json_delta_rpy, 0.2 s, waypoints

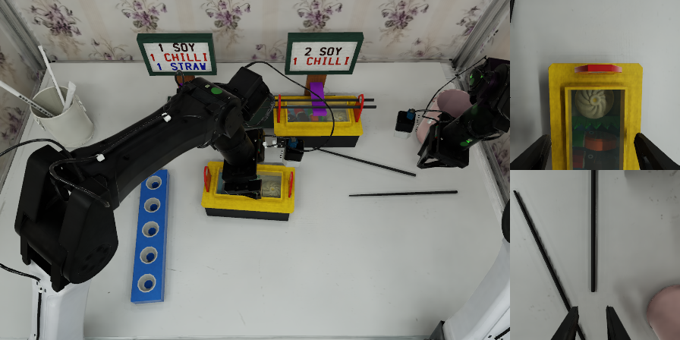R 398 -369 72, 8 25 -97, 95 -31 0, 24. L 348 -13 88, -4 -36 -93, -100 7 2, 80. Camera 8 -9 717, 49 0 -87, 0 -100 0

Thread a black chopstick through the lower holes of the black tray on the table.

{"right": {"position": {"x": 0.0, "y": 0.1, "z": 0.1}}, "left": {"position": {"x": 2.5, "y": 36.8, "z": 68.8}, "rotation": {"roll": -4.6, "pitch": 11.7, "yaw": 15.7}, "grip": 0.96}}
